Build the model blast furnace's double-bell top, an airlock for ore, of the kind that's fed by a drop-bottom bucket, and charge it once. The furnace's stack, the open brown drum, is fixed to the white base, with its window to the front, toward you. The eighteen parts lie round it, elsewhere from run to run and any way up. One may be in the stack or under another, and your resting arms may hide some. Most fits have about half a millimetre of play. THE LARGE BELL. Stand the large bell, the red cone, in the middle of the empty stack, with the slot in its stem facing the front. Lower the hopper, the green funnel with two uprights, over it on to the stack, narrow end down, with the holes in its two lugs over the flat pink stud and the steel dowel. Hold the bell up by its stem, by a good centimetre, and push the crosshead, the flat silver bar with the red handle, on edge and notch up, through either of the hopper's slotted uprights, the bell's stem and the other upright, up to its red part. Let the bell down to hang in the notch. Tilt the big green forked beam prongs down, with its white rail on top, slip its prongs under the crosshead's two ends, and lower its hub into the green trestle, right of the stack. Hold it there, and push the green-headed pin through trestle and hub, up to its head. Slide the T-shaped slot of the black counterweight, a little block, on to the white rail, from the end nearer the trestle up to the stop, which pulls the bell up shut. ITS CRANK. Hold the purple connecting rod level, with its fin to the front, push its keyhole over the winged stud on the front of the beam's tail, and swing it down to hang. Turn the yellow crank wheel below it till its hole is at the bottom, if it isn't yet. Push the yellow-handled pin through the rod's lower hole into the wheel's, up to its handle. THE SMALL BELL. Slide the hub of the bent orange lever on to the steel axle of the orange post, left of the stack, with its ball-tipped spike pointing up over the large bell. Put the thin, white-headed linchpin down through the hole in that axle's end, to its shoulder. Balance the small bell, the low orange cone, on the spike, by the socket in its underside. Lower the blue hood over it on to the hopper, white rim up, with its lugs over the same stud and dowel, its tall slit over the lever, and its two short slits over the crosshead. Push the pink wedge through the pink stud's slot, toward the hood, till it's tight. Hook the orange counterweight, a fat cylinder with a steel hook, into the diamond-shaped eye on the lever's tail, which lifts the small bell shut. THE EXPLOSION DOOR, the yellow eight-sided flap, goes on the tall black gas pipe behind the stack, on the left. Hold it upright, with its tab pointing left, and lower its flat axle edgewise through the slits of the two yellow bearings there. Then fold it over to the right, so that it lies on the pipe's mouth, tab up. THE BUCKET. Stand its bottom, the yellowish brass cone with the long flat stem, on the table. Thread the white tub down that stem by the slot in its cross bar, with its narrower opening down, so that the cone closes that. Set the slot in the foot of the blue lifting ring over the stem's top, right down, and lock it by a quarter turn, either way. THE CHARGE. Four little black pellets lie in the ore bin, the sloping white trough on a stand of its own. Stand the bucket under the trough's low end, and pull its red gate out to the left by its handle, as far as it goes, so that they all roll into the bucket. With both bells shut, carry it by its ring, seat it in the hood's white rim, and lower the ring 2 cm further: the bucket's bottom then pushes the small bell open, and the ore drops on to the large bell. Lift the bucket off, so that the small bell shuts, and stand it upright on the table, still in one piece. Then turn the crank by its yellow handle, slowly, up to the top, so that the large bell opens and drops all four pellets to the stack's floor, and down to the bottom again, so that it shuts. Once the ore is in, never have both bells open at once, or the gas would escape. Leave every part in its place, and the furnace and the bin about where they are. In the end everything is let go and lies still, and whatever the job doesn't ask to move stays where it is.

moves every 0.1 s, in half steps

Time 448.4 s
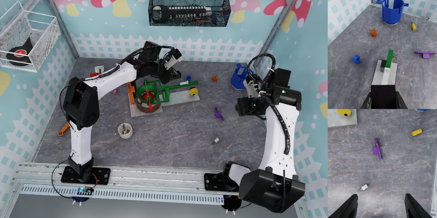C557 R576659355496586551600500508059 L517665408577557529536499407026

L508508502500546496490
L509516479500536498490
L515514479502526496490
L517502483504518492490
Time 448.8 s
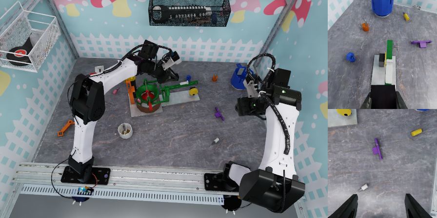C557 R576659355496586551600500508059 L515672409578560517524496403026

L517494487505514490490
L515498489506512492490
L516492491506510492490
L516492493506508492490
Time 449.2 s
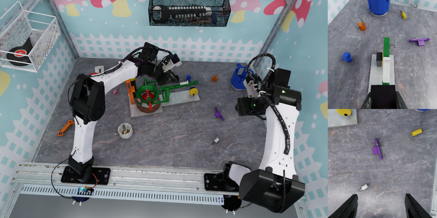C557 R576659355496586551600500508059 L516674408579559515522497402026

L518494493506508492490
L516498493506508492490
L516494493506508492490
L516492493506508492490
